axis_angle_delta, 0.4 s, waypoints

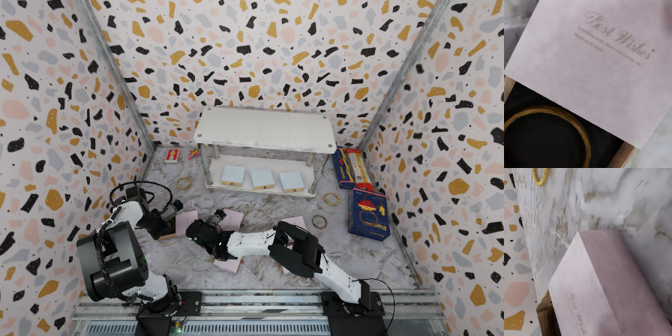R 268 268 47, 64 57 -52, -27 -46 -84, 1. L 250 367 52, 19 -21 -96, -73 -68 0, 17. Camera -117 52 870, 64 -2 -77, -1 -100 2

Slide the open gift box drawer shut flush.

right position: -0.6 -1.1 -2.7; rotation: -0.91 0.39 0.15 5.1; gripper: 0.3
left position: -0.1 5.6 1.2; rotation: 0.07 0.04 -1.00 18.3; gripper: 3.7
